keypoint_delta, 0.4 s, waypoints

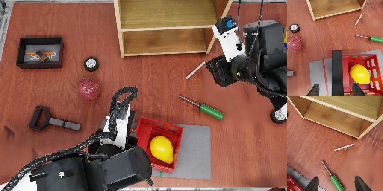R 194 605 338, -27 77 58, 91 0 42, 50. L -46 617 154, 21 69 69, 97 -3 -26, 45. Camera 855, 0 93 37, 100 0 0

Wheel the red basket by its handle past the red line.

R500500500496500498504500502 L509515515494506496503503495
